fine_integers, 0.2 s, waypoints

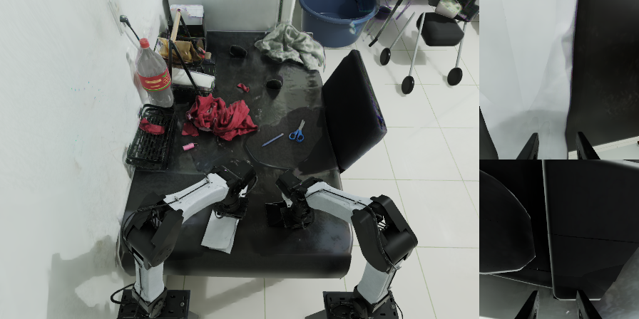R 250 -130 22, -6 3 -100, 21 -98 -5, 36. L 272 75 59, -2 -7 -100, -24 -97 7, 37. Camera -88 39 976, 54 2 -84, 1 -100 -1
24984,-13024,2210,-30825,-3351,912,3614,27203,7511,5862,30485,-3672,-134,3698

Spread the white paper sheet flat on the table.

24983,-13024,2210,-30816,-3363,886,3560,27045,6787,5261,30559,-3466,-189,3652
